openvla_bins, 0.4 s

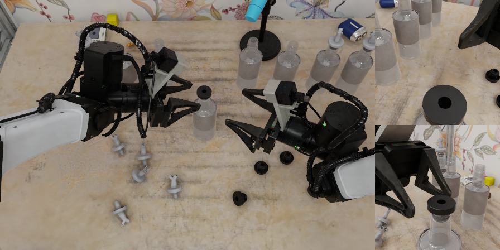R 102 -32 666, -87 -40 27, 48 -77 42, 74. L 5 -58 690, 92 -6 38, 28 79 -55, 55. Camera 705, -4 -52 -85

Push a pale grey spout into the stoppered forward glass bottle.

128 129 128 128 128 128 210 65 192 136 99 47 147 133
